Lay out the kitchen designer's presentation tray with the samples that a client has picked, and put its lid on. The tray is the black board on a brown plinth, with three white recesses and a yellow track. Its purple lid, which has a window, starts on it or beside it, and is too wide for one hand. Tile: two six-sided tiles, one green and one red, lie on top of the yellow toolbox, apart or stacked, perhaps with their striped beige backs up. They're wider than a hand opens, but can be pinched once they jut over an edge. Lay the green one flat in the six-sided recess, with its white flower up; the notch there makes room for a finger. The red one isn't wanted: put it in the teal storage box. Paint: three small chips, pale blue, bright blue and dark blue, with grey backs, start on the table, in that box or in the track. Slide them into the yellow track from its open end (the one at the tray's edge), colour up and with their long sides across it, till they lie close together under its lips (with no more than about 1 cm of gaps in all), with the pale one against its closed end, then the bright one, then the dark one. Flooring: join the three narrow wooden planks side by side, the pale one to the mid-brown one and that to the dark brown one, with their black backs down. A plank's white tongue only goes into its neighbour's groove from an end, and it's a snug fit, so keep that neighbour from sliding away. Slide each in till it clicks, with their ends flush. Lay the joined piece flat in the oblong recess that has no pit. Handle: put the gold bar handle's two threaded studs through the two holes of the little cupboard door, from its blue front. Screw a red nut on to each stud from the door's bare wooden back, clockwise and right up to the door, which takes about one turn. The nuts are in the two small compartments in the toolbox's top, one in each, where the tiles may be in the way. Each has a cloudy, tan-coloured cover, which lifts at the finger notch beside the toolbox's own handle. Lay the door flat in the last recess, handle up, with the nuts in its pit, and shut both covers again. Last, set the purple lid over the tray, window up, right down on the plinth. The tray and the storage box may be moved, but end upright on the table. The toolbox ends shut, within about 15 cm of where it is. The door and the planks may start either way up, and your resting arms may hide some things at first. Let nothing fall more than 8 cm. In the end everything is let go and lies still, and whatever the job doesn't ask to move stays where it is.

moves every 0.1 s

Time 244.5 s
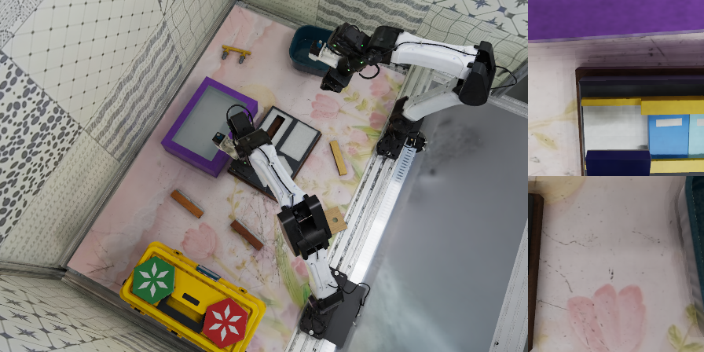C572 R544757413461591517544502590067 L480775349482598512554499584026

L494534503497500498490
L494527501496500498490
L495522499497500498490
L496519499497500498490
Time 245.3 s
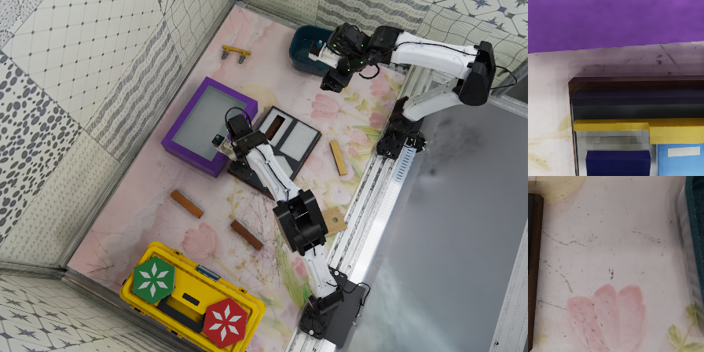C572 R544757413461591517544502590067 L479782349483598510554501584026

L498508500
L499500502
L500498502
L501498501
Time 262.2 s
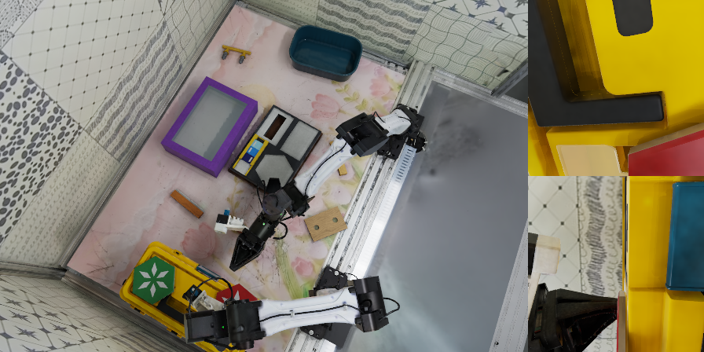C572 R476747268442498419499600499028 L468749235472595487562528573000

R495505498 L516497510499497499500
R495504498 L512497504499497499500
R495504498 L509497500499497499500
R496503499 L507498499
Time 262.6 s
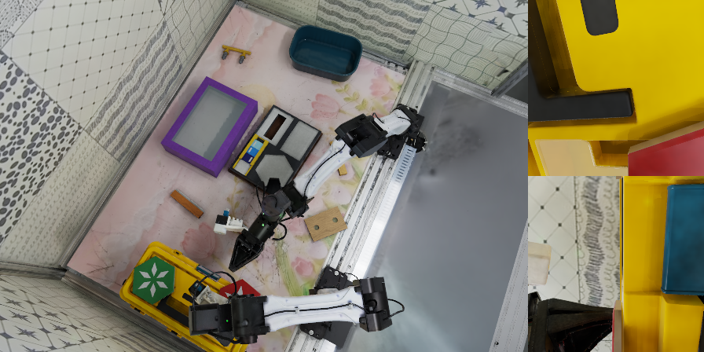C572 R476748268441499419499600499028 L470749237473595487561528574000

R497502499 L507498499
L507497499
R499498500 L505488497
L503478494
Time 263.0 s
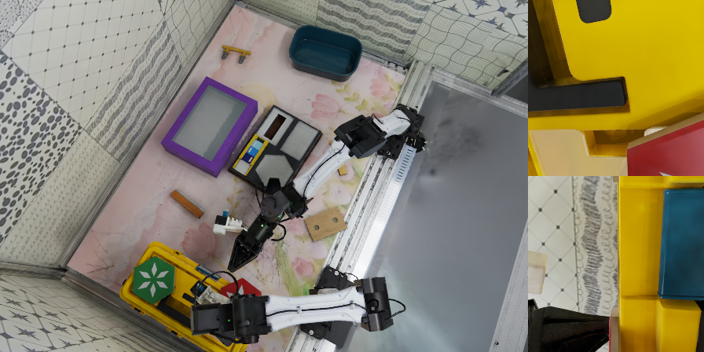C572 R475748267441499419499600499028 L472748237474596487561527575000

L506464497
L509455500
L516454503
L521456504
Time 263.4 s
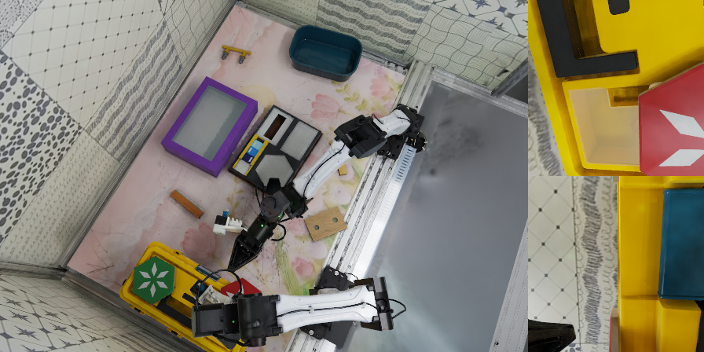C572 R475748267441499419499600499028 L473737237472595486560529575000

L517470503
L512485501
L507497500
L502498499
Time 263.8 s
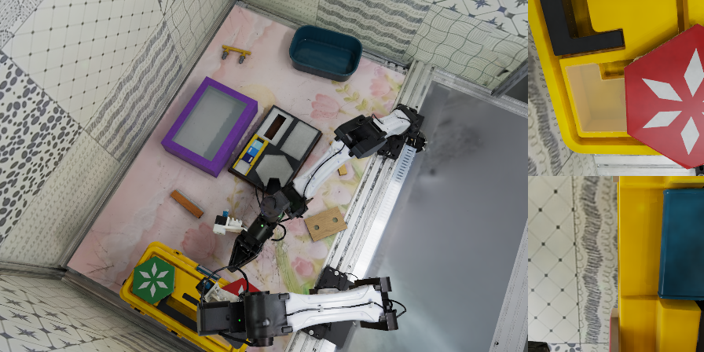C572 R475748267441499419499600499028 L478730238474596487561527575000

L498497499
L497496499
L496496499
L496497499
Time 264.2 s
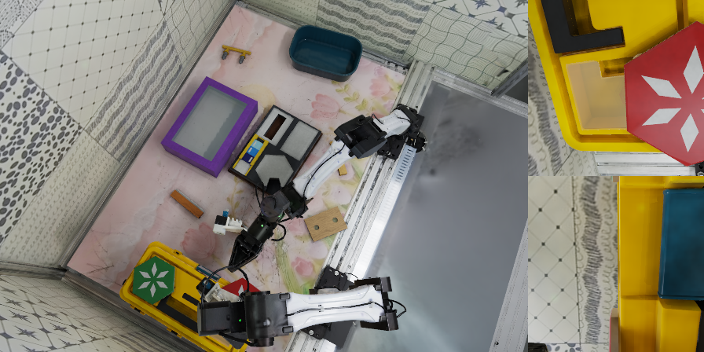C572 R475748267441499419499600499028 L478729238474596486560527575000

L497498500
L497500500
L498500500
hold
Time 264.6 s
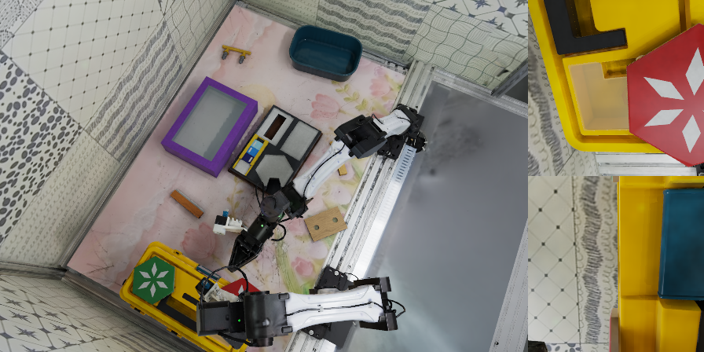C572 R475748267441499419499600499028 L478729238474596486560527575000

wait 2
R500500500500498500500
R500500501500496500500
R499500501500496500500
R498500502500496500500
R497500503500496500500
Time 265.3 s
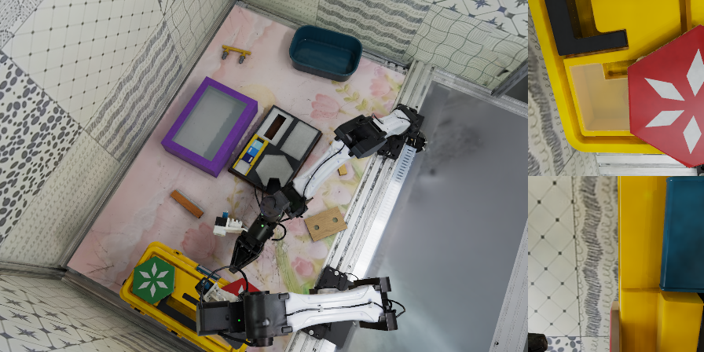C572 R476748267444498417499600499028 L478729238474595486560528575000

R495500504500496500500
R495501504500497500500
R496503502
R498505500
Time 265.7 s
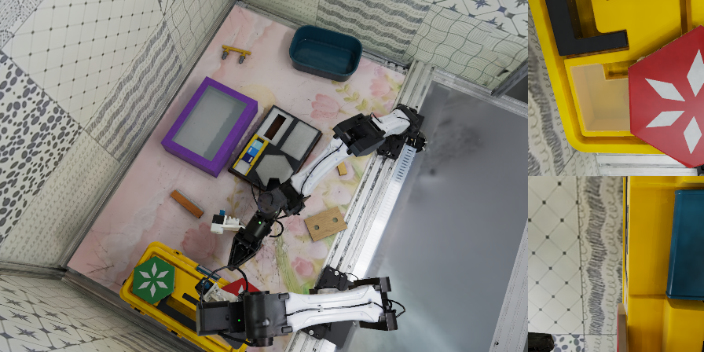C572 R475747268445498416498600498028 L478729238473595486560528575000

R498505500
R498504500
R498503501
R498503500
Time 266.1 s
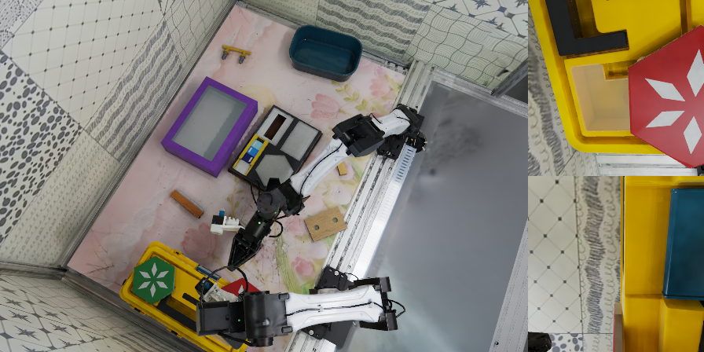C572 R475748268446498416498600499028 L478729238473595486560528575000

R499503500
hold
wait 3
R506500493500498499500
R513500485500497499500
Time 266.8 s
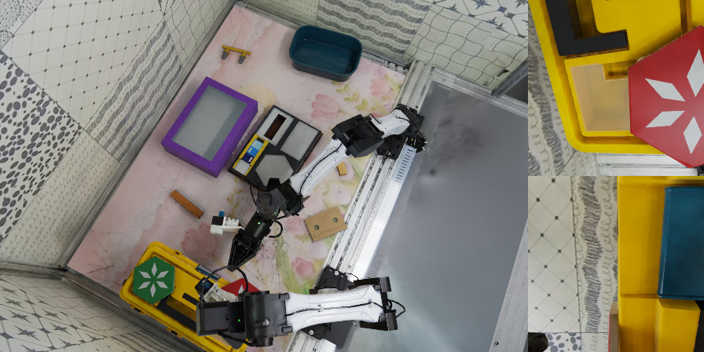C572 R475749268447499415499600499028 L478729238473595486560528575000

R519499479500495500500
R523498475500494500500
R526498472500494500500
R525499474500494500500
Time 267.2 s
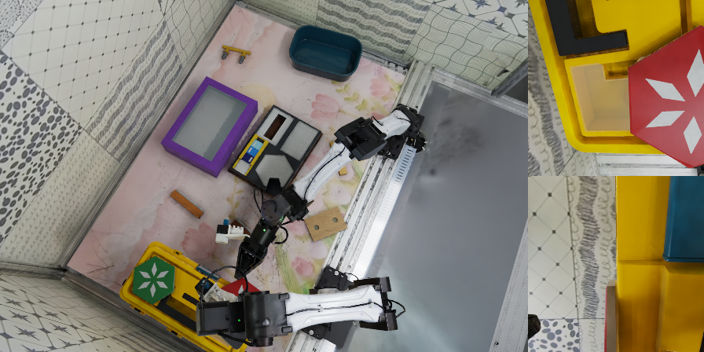C572 R481749262451499413499600499028 L478729238473595486560528575000

R521498479500495500500
R516498483500496500500
R510498490
R506498493
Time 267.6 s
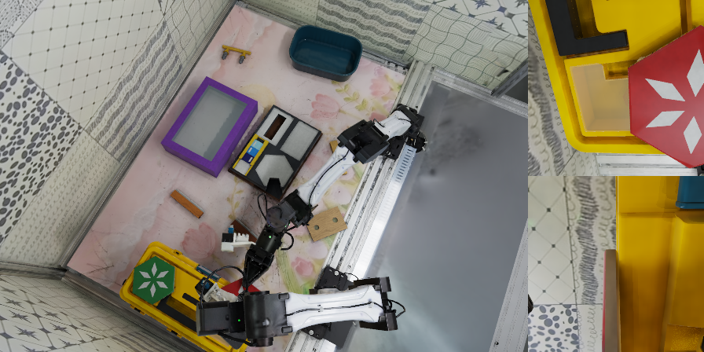C572 R485749258454499411500600499028 L478729238473595486560528575000

R505499495
R504499496
R504499496
R505499496
R504499496
R504499496
R502499498
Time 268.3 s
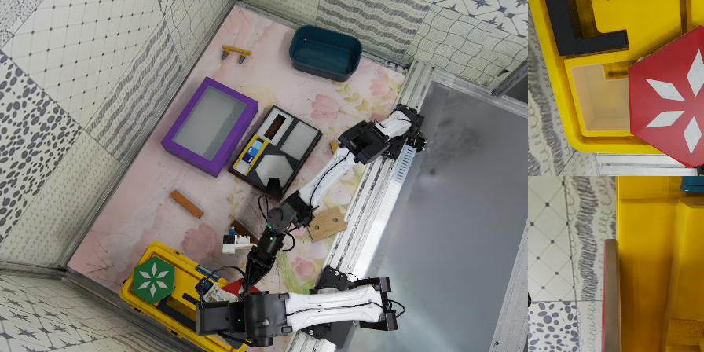C572 R486749256455499411500600499028 L478729238473595486560528575000

hold
hold
hold
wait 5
R499500501499501500472
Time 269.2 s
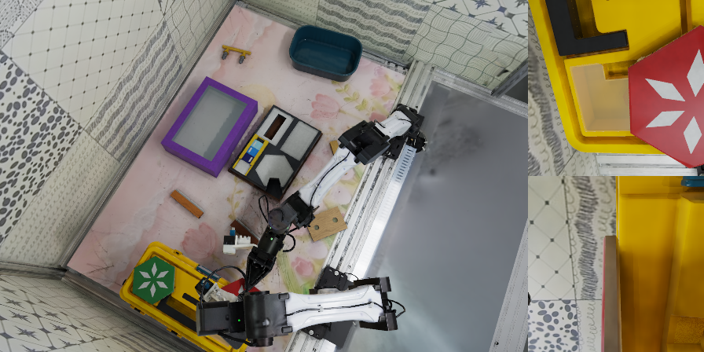C572 R486749256455499411500600499019 L478729238473595486560528575000

R499499501499501500472
R499499501499501500490
R500500501500500500494
R500500501500500500493
R500500501500500500493
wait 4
R502491503
R503482506
R507478517500503500493
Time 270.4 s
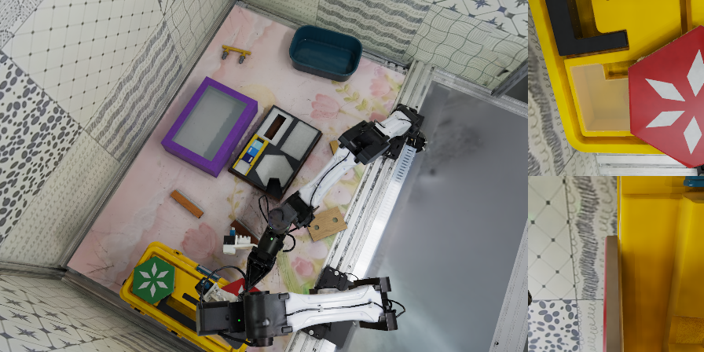C572 R487748256455499411500600499008 L478729238473595486560528575000

R511474528501506499493
R516475546502511499493
R515477560503515499493
R515478570503518499493
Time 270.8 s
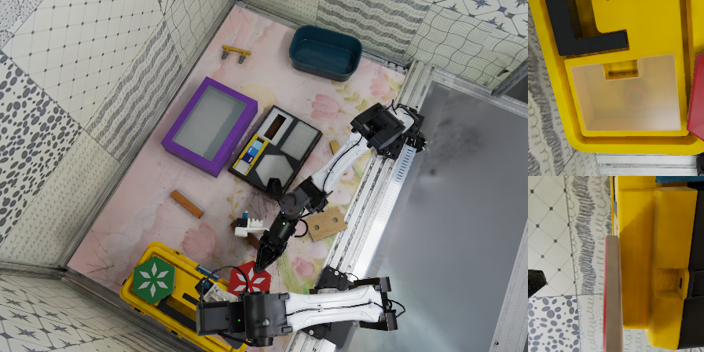C572 R493747269448506415505600504008 L478729238473595486560528575000

R513481573502520500493
R513482572502521500493
R515476569501520502493
R516469568499520503493
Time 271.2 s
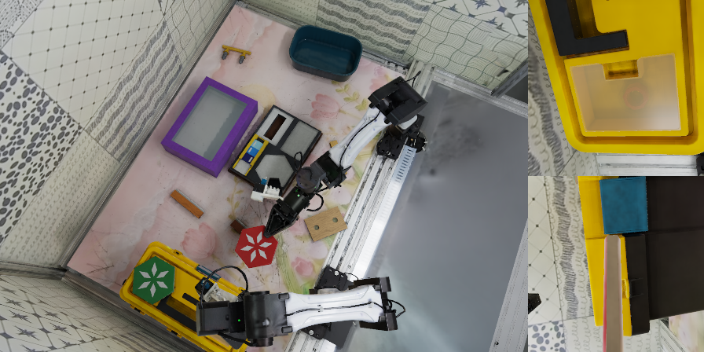C572 R498750292433517427513599511008 L478729238473595486560528575000

R517467569499520503493
R516471570499520502493
R516478571500520500493
R517485571501520498493
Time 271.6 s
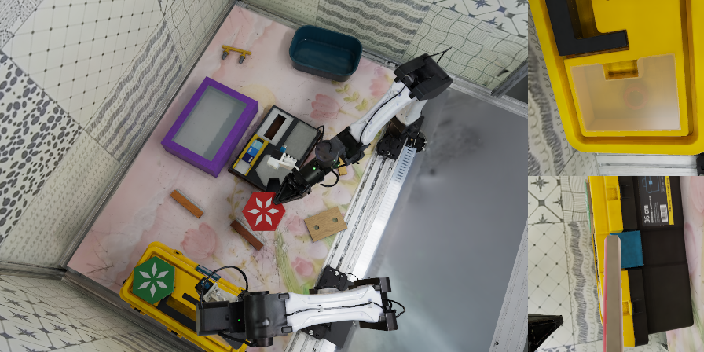C572 R504745314421518442515598510008 L478729238473595486560528575000

R519490570502519497493
R520492570502519496493
R521494570502519496493
R522497570503519495493
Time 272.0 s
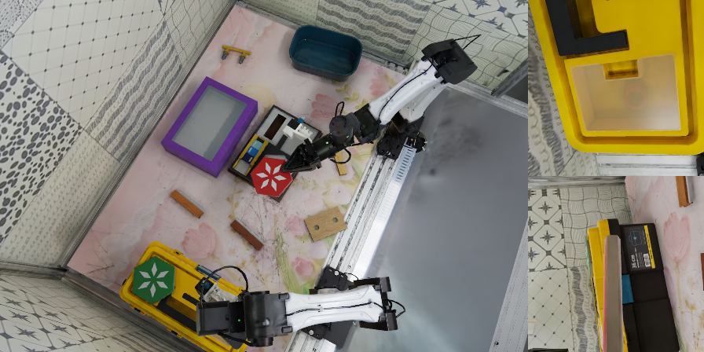C572 R509743336412522458520598509008 L478729238473595486560528575000

R523500570503519494493
R523502569503518494493
R524504569502518493493
R525506568501517492493
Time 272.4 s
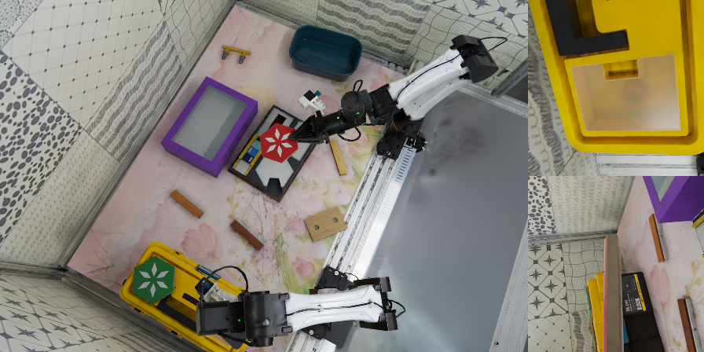C572 R514741359406526477525597506008 L478729238473595486560528575000

R526507566501517491493
R527508564500515491493
R528510561500514490493
R528512560499513490493
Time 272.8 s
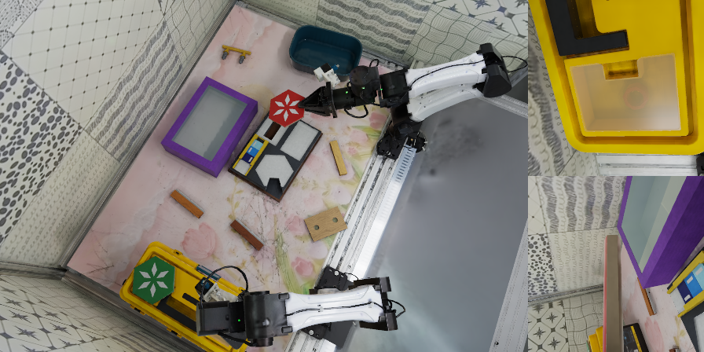C572 R520740384405531499531595500008 L478729238473595486560528575000

R528512557499512490493
R527509555499510491493
R526505553500509492493
R524498552500509494493
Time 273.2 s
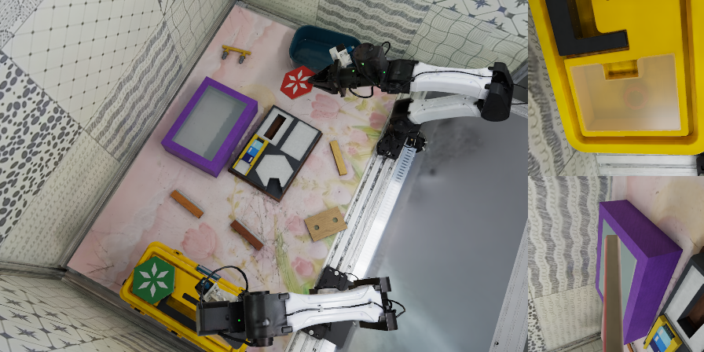C572 R529746407411542518541591490008 L478729238473595486560528575000

R522491551501508496493
R520489552501508497493
R519490553501508497493
R517496551501508497493
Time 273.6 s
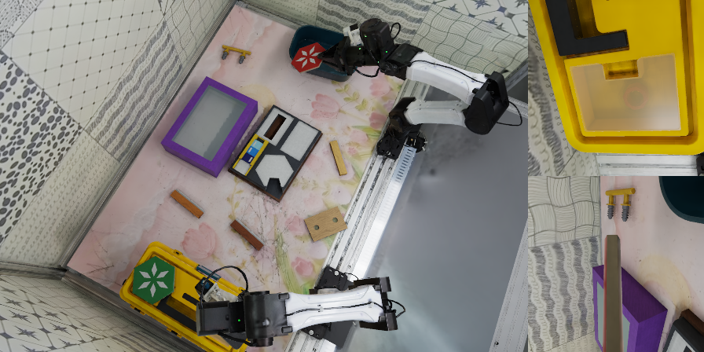C572 R536746429419549532544587480008 L478729238473595486560528575000

R516499550502507497493
R514507548502507498493
R513512550503507499493
R511515551504507500493
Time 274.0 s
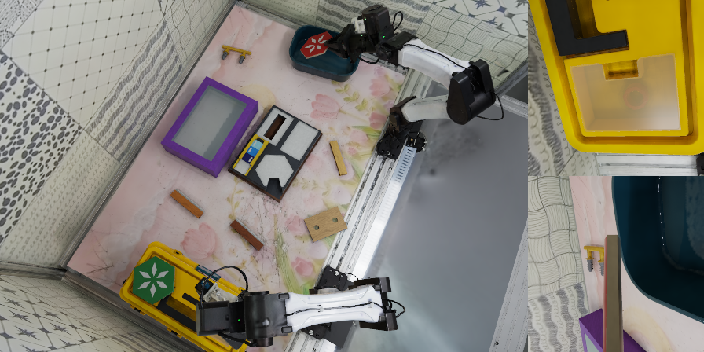C572 R543755446428557540548582469008 L478729238473595486560528575000

R510517553505508501493
R504505536507504502493
R498492520508500504493
R494482507509498504493
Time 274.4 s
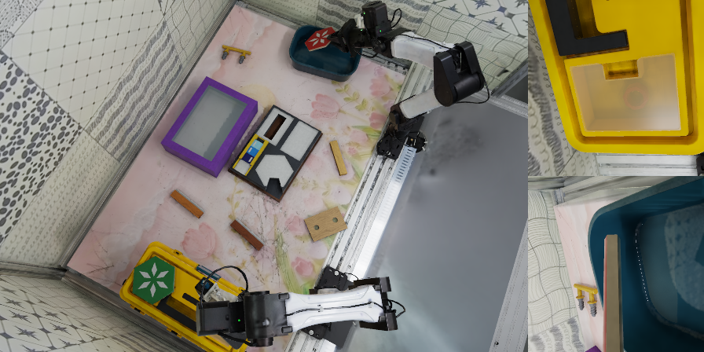C572 R546762456432558545547581465008 L478729238473595486560528575000

R494483503507498504493
R495486501506498503493
R496487501505498503493
R497488500504498502493
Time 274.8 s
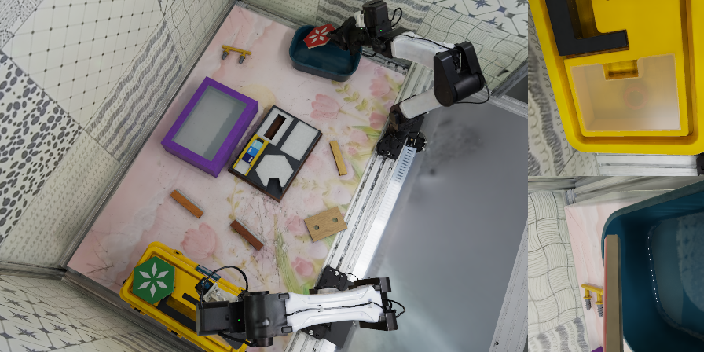C572 R546760457431555546545583468008 L478729238473595486560528575000

R497491499503498502493
R498494499
R498496500
R499499500
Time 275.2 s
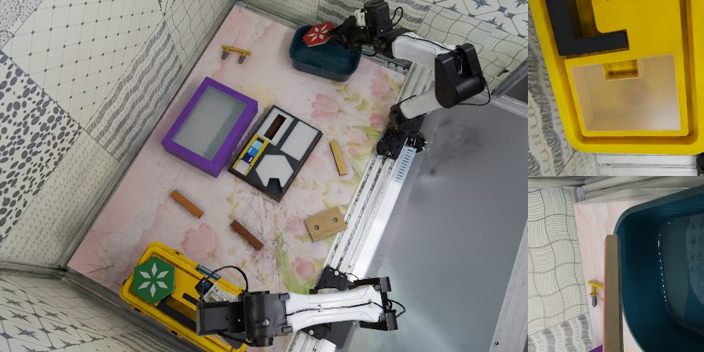C572 R545759457429553546545585471008 L478729238473595486560528575000

hold
hold
R498513498
R495525496500498500493
R495539494
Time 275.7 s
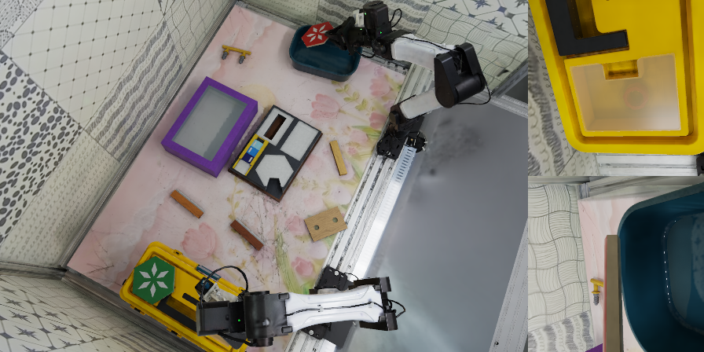C572 R544760456428552546544586473008 L478729238473595486560528575000

R496550493498498498493
R496547495498498499493
R496539498
R497528501
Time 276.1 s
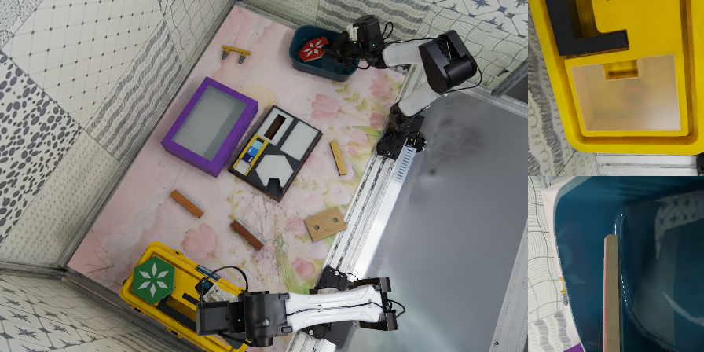C572 R543775454428555542547584471008 L478729238473595486560528575000

R498522501
R499513501
R501509500
R502508498
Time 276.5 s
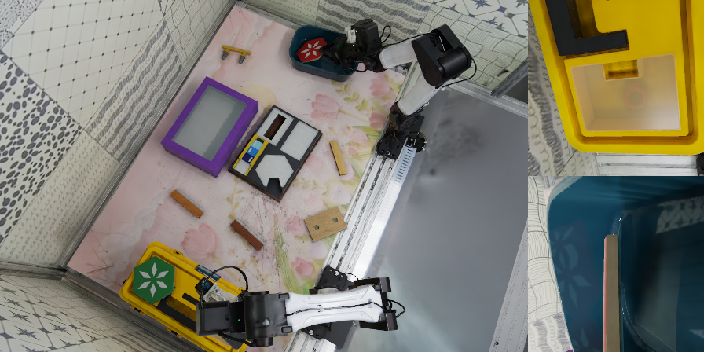C572 R542777455427552544545585474008 L478729238473595486560528575000

R503510497
R503512496497500498493
R504513495497500498493
R504512496497500498493
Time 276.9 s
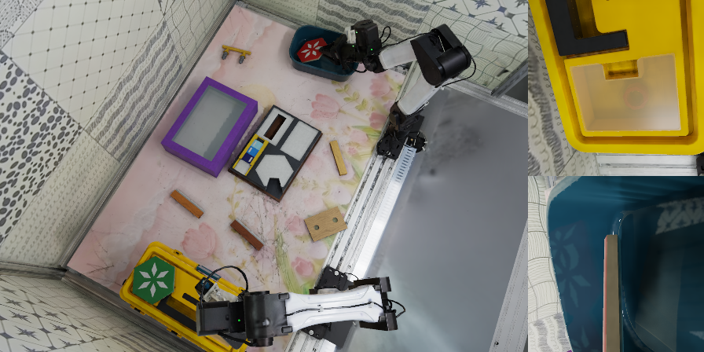C572 R542778455427552544545585474008 L478729238473595486560528575000

R503509497
R501503499
hold
R500500500500500500514
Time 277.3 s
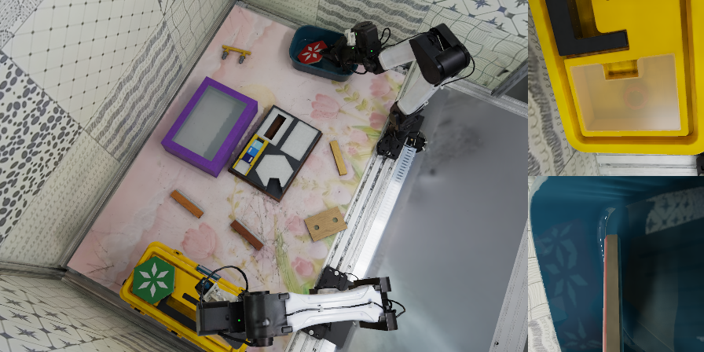C572 R542779454427553543546585473008 L478729238473595486560528575000

R500500500500500500511
R500500500500500500508
hold
hold
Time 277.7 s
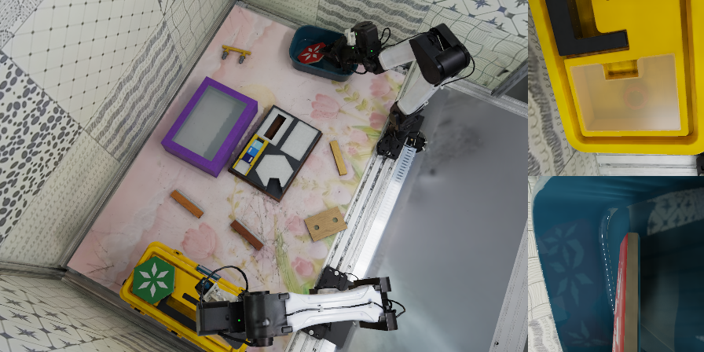C572 R542779454427553543546585473018 L478729238473595486560528575000

hold
R501501500500500500517
R501501500500500500517
R501501500500500499510
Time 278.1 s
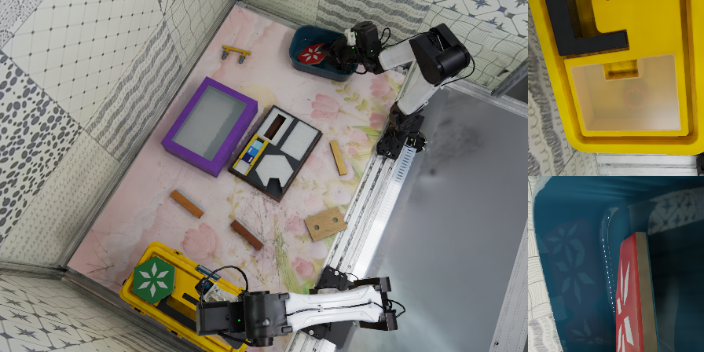C572 R542779454427553543546585474034 L478729238473595486560528575000

hold
hold
hold
R501501500499501500518
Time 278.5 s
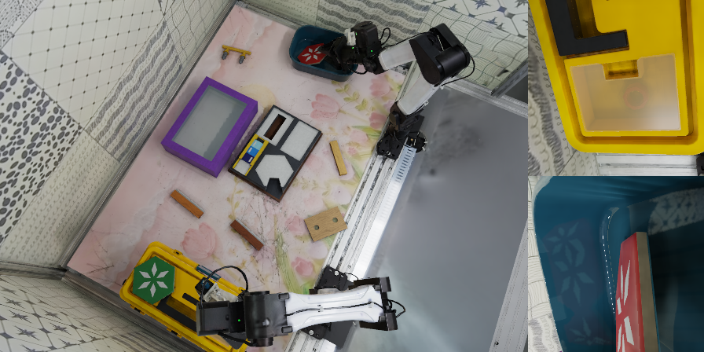C572 R542779454427553543546585474038 L478729238473595486560528575000

R500501499499501500518
R500501500499501500510
hold
hold
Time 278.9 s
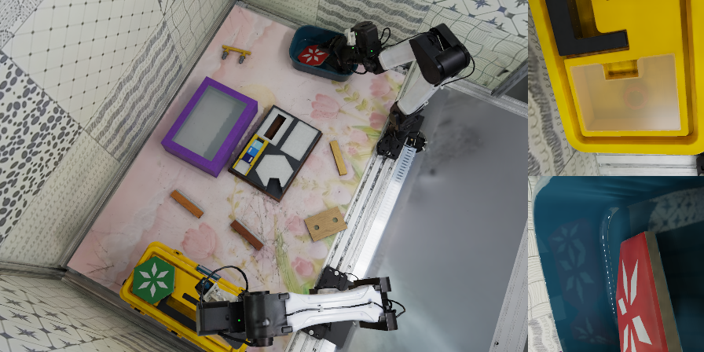C572 R542779454427553543546585474052 L478729238473595486560528575000

hold
R501501500499501500518
R501501500499500500518
R500501499499500500509
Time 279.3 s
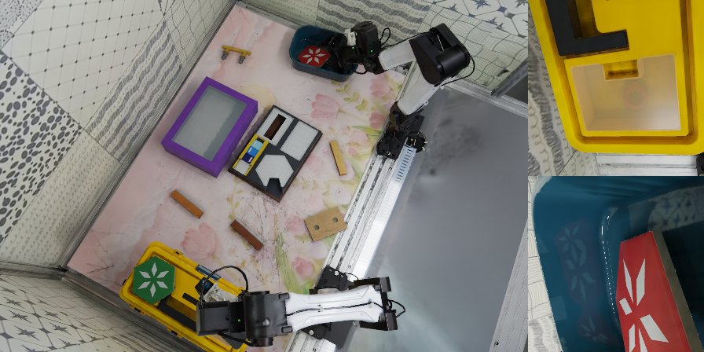C572 R542779454427553543546585473069 L478729238473595486560528575000

R500500500
hold
hold
R506496497
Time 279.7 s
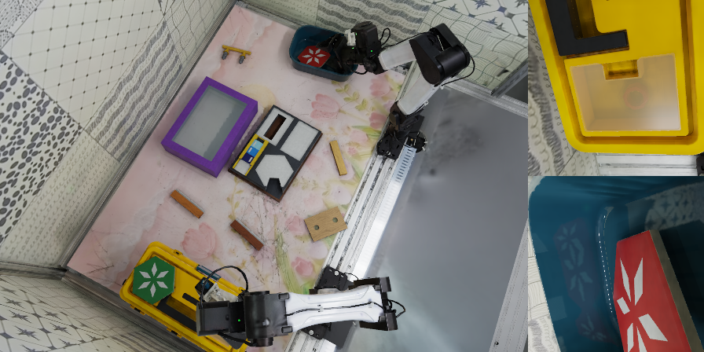C572 R542780454427554543546584473069 L478729238473595486560528575000

R512491494
R516487491
R517483489
R515480487
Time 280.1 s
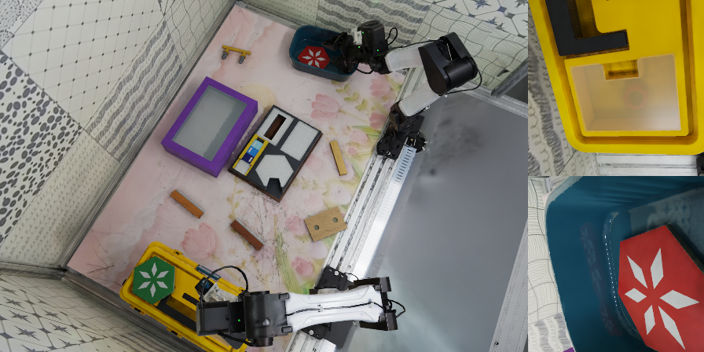C572 R547775453428552545544585472069 L478729238473595486560528575000

R515480485499497499500
R514475484499497498500
R513470485498497498500
R507477489498497498500
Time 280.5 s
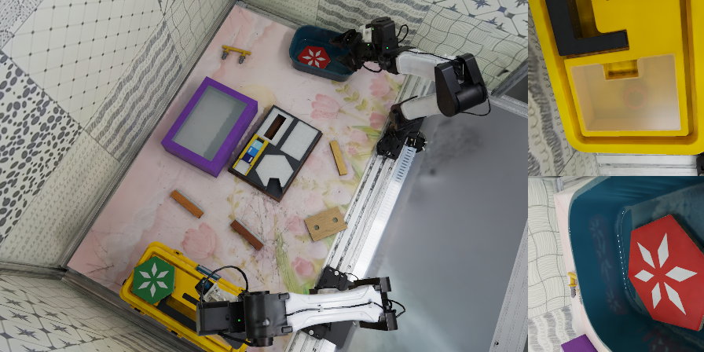C572 R552767450428552546545585473069 L478729238473595486560528575000

R503486494499497499500
R501498494498497499500
R500500496499497499500
R499497498
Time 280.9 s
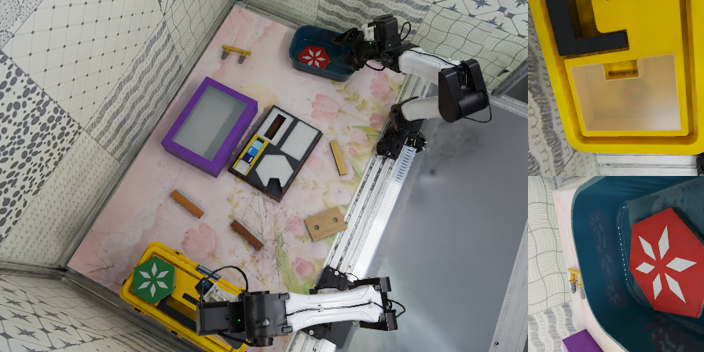C572 R553766448428554544546584471069 L478729238473595486560528575000

R499495499
R499494500
R499494501
R499494502
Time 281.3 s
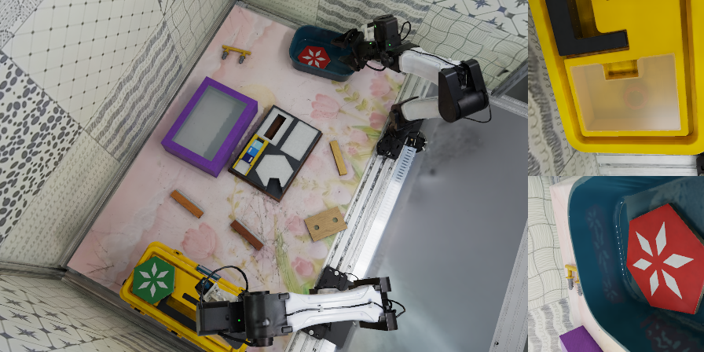C572 R553766448428555542547584472069 L478729238473595486560528575000

R499494502
R499495502
R499497501
hold
